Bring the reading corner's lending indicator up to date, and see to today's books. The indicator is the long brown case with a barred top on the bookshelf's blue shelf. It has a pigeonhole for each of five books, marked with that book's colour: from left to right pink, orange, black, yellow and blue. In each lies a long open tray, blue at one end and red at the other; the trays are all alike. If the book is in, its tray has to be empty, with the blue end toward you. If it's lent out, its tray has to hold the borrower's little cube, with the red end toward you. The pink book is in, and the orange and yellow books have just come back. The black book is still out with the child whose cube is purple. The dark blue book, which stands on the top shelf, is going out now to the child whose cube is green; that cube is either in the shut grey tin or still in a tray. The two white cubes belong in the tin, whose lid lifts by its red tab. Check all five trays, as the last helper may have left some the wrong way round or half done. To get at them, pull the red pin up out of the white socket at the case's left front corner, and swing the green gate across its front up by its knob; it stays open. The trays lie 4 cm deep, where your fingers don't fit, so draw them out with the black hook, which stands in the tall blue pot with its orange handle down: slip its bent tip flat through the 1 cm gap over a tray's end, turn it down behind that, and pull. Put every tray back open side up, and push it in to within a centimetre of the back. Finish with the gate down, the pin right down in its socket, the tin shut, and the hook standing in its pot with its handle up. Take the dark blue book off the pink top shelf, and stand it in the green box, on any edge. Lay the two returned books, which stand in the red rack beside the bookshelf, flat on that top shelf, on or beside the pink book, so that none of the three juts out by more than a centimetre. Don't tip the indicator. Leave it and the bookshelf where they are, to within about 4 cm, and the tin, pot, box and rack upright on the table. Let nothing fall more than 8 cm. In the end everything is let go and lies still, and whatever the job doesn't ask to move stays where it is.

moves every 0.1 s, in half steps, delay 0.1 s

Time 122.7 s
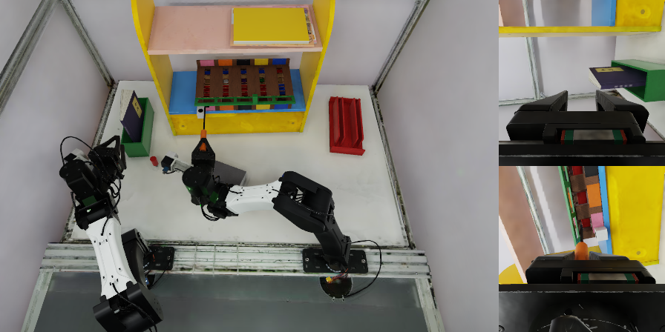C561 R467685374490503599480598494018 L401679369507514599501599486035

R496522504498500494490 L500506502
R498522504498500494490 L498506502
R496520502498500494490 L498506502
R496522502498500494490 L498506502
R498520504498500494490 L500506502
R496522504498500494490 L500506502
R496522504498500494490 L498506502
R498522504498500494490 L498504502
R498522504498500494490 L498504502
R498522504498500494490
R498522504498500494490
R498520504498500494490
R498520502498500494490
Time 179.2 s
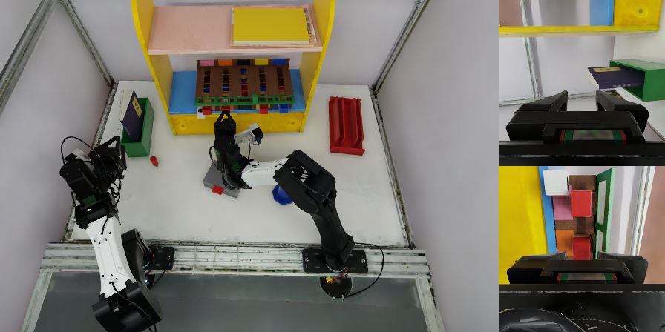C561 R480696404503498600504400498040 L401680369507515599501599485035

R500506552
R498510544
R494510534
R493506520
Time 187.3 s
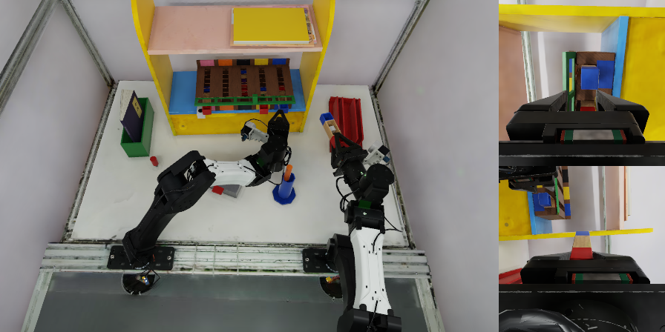C561 R561674365479498598508400500024 L520691405512496599505600503035

R500486498506500498500 L502512506
R500486498506500498500 L502512506
R500486498506500498500 L502512506
R500486498506500498500 L502512506
R500486498506500498500 L502508504
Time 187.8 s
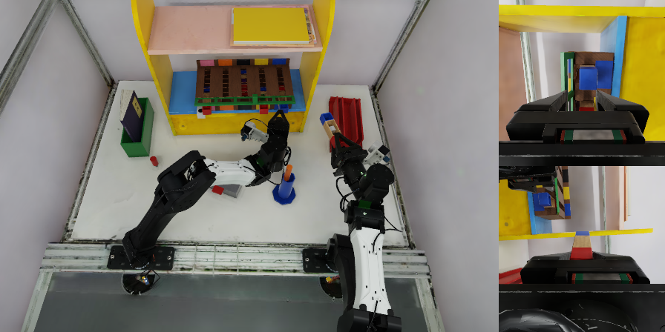C561 R561674365479498598508400500024 L520692405512496599504600503035

R500486498506500498500 L504502502
R500488498 L502498500
R500490500
R500494500
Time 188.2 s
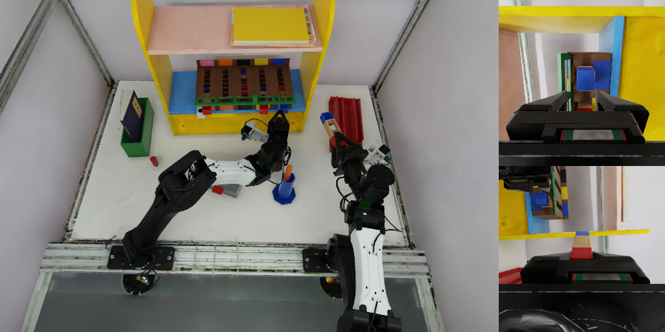C561 R561673365479497598508400498024 L521693405512497599503600503035

hold
hold
R510500494498502498500
R519500487494504496500
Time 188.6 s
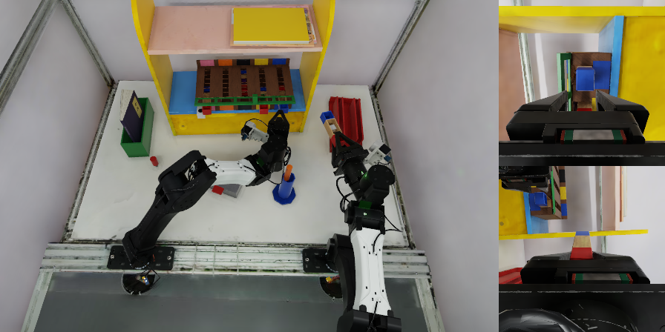C561 R561672365479496598507400497024 L521693405512497599503600503035

R525500483492504494500
R519510485488500497500
R508522490486498499500
R502528492484496501500
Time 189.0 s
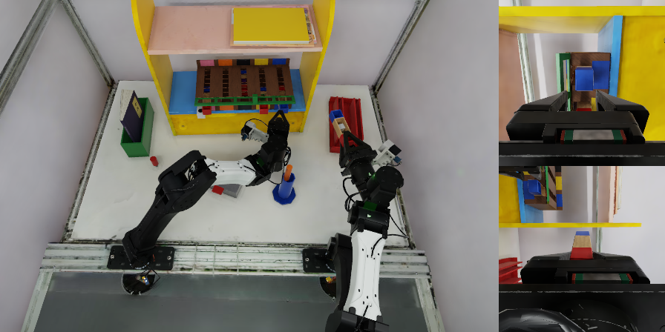C561 R566669363483495598503400496024 L521693405512497599503600502035

R504524490486496501500
R509518488488498499500
R509518488488500499500
R504518490488498501500
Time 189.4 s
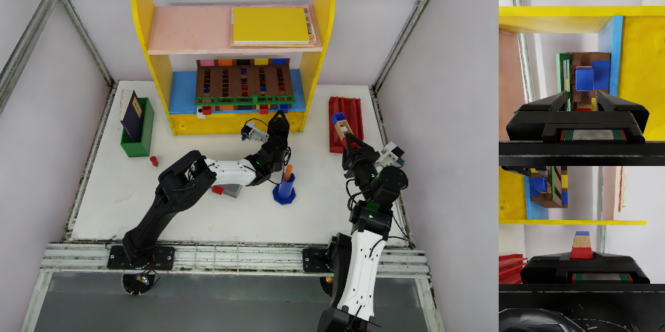C561 R568669361483499599502400499024 L521693405512497599503600502035

R498520494490498502500
R498520496490498502500
R496518498492498502500
R498518500492498502500
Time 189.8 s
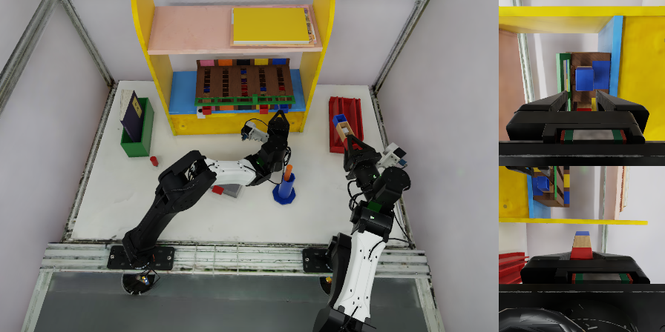C561 R568670360483501599501400501024 L521693405512497599503600502035

R498516500492498502500
R498516500492498502500
R500516500492500502500
R500516500492500504500
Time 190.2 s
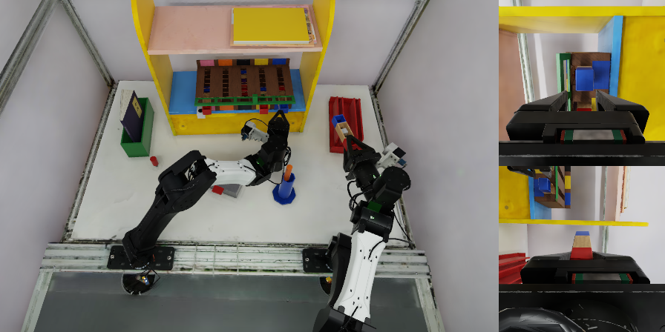C561 R568670360482501598501400501024 L521693405512497599503600502035

R500516500492500504500
R500516500494500504500
R500516500494500504500
R500516500494500504500
R500516500494500504500
R500516500494500504500
R500514500494500504500 L503500518
R500516502494500504500 L506498538
R500514502494500504500 L508502554
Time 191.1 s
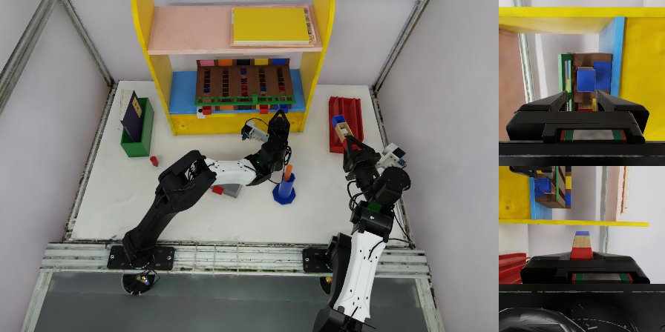C561 R568670360482501598501400502024 L521691406513496599504600503035

R500512502494500502500 L505514560
R500512502494500502500 L502526550496500506500
R500512502 L498528546494500506500
R502510502 L492528538494500506500
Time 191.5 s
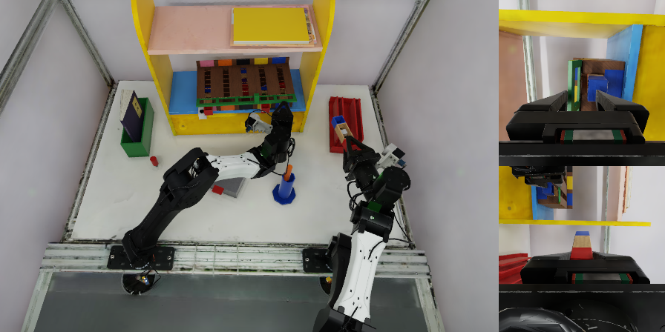C561 R568670360482502598501400503024 L524689412513494599506600505035

R502508502 L485530533494500506500
R500508502 L489530519494498506500
R500508502 L498530506494500506500
R500508502 L500528504496500504495
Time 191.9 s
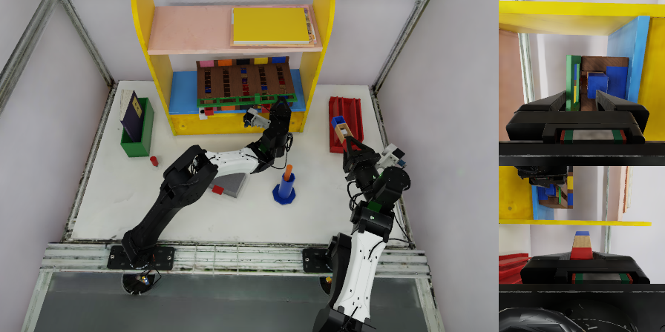C561 R568671360482503598501400503024 L522689416513495599506600504035

R500508502 L500528504496500504495
R500508502 L500530504496500504490
R500508502 L500532504494500506490
R500508502 L500532504494500506490
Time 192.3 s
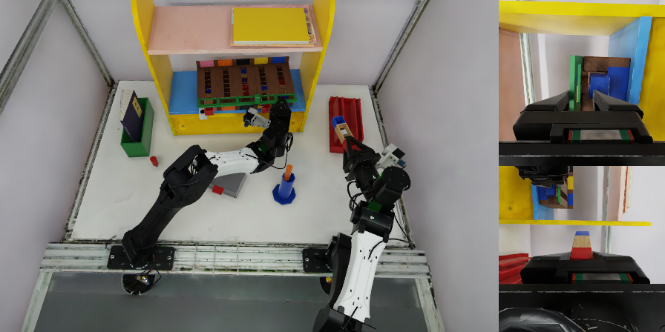C561 R568671360482503598501400503024 L522689416513495599506600505026

R500508502 L500534504494500506490
R502506502 L500534504494500506490
R502506502 L500534504494500506491
R500504502 L500534504494500506493
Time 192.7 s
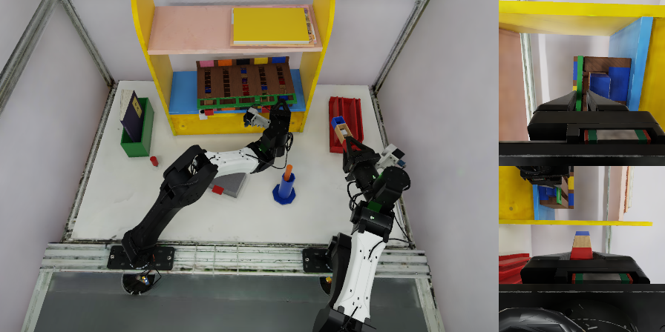C561 R568671360482503598502400503024 L523688416513494599506600505013

R500504502 L500536504494500506495
L500536502494500506495
R502504502 L500534502494500504495
L500534504492500500495
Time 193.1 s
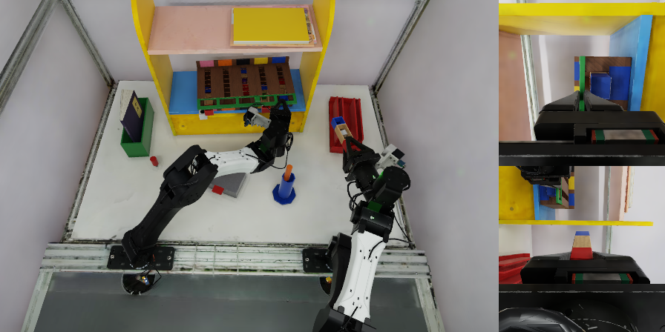C561 R568671360482503598502400504024 L523688416513494599503600506006

L501534482492500498505
L502532462490500498500
L501526444484500499500
L499524430478500497500
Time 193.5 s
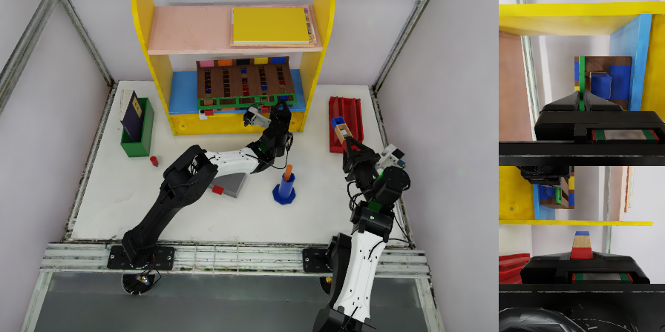C561 R568671360482503598502400504024 L522688416513494599502600506005

L502518414474498497500
L505516402472496497500
L503516384478496499500
L502516370484498499500
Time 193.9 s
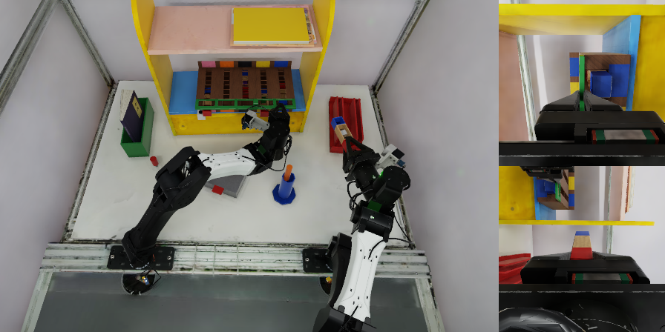C561 R568671360482504598502400504024 L521687410513502599502600497005

L500500500500500500500
L500500500
L509500518
L509500512
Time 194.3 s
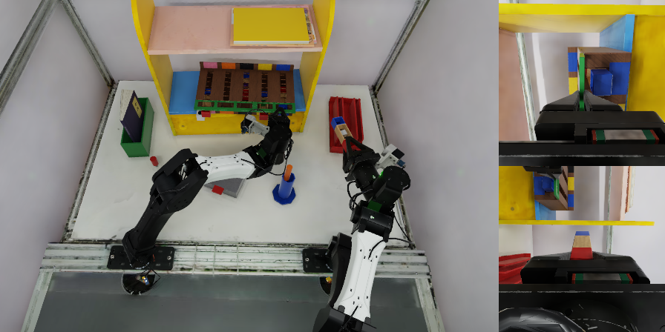C561 R568671360482504598502400504024 L520687407512504599502600496005

L508500510
L506500508
L506500508
L507496514494502498500
L507490518486502499500
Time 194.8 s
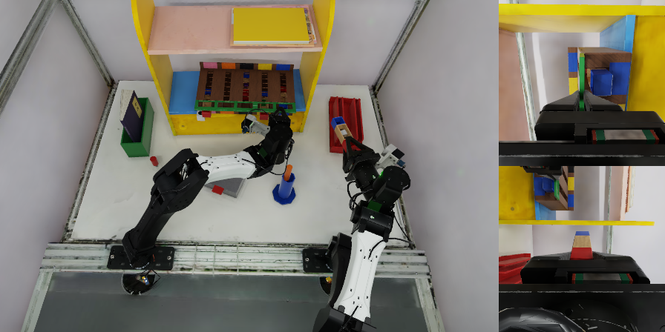C561 R568671360482504598502400504024 L521687407511504599502600496005

L505486524478500499500
L501480528474500499500
L500478538474500499500
L496474546478500499500
